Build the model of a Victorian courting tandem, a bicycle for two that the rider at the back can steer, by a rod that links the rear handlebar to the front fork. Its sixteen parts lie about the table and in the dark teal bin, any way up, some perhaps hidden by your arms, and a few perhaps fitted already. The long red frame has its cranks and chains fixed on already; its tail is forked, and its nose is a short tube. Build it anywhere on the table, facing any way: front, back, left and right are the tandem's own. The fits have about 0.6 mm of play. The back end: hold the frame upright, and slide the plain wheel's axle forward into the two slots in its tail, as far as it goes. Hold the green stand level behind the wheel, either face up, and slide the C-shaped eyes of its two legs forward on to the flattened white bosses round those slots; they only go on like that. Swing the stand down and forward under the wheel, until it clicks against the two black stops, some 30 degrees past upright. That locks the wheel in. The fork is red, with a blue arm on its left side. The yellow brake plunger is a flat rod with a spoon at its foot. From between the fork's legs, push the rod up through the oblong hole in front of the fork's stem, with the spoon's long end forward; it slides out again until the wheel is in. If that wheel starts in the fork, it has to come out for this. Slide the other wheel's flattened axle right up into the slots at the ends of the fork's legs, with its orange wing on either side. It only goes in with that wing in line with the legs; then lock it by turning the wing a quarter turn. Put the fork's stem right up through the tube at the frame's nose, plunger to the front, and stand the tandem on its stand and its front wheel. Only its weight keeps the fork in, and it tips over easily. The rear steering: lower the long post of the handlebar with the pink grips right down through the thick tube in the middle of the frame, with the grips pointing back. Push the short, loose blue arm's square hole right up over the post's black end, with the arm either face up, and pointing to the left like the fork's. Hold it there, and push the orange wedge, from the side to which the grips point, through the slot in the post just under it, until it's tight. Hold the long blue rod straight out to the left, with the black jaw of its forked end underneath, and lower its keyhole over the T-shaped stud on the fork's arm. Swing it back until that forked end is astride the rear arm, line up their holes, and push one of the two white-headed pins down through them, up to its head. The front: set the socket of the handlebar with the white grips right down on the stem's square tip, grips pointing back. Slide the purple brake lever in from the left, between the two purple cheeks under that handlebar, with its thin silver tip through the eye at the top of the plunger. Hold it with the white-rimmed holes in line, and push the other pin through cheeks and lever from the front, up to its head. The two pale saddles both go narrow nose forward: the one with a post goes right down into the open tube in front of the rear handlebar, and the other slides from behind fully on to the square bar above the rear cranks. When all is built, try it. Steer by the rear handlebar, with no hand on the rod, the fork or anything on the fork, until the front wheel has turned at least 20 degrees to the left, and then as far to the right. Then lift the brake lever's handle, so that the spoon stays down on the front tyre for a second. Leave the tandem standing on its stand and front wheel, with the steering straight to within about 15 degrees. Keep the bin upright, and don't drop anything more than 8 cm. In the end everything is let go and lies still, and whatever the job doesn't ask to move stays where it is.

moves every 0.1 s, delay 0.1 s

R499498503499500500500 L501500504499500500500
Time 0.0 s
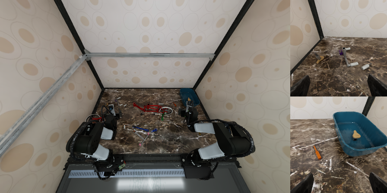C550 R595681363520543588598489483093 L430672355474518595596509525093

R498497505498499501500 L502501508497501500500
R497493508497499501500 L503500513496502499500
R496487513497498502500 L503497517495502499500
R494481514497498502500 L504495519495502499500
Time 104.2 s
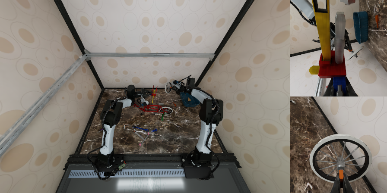C550 R565661412431545557545465582006 L517649383599499515497597526013

R495500508505499501495
R496500507504499501495
R497498505504499500495
R499496503
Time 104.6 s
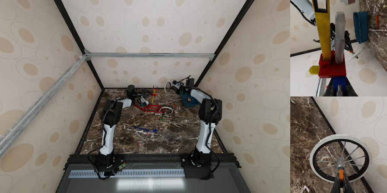C550 R564662413430543557544463582006 L517649383599499515497597526013

R501497502
R501498501
hold
hold
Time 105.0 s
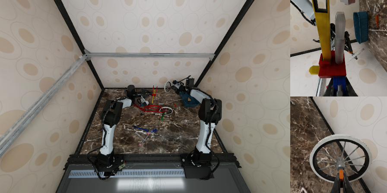C550 R564661414430542558544461581006 L517649383599499515497597526013

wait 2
R495495504506497499495
R489489509513493499495
R483484512519490498495
R479481512523487498495
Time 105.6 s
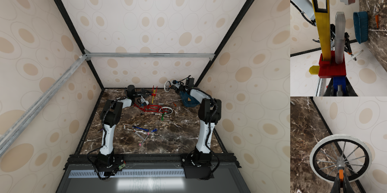C550 R562659416428537558540454579006 L517649383599499515497597526013

R477480509524487497495
R478478508525487497495
R479478507526487497495
R480477506527487497495
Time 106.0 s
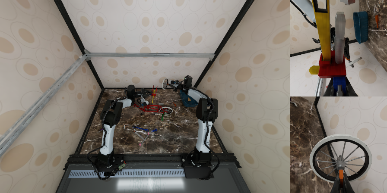C550 R556655419422527556530438572006 L517649383599499515497597526013

R481479504527488497495
R481481502526488497495
R480481501526489497495
R480481500527489497495
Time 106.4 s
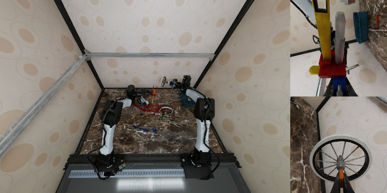C550 R550649420415516551520421557006 L517649383599499515497597526013

R481482498527489496495
R482483497527490496495
R483485496526490496495
R483486495526491497495
